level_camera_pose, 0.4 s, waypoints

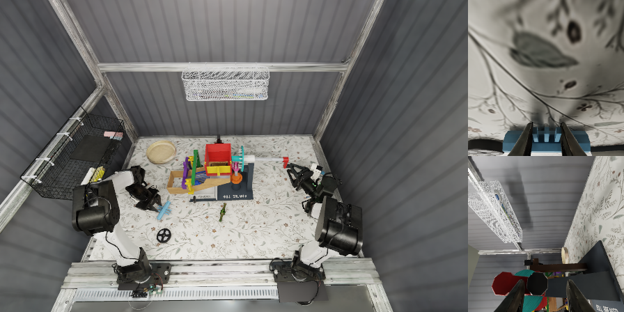R 253 715 501, -55 2 84, -2 100 -4, 42. L -375 877 387, 30 95 -11, 35 0 94, 26. Camera 894, -1 78 63, 100 1 0
R563679375445502584498600496042 L406719347530595489535500594026

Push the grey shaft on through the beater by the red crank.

R563677379447500585500600500042 L406719347530595489535500594000
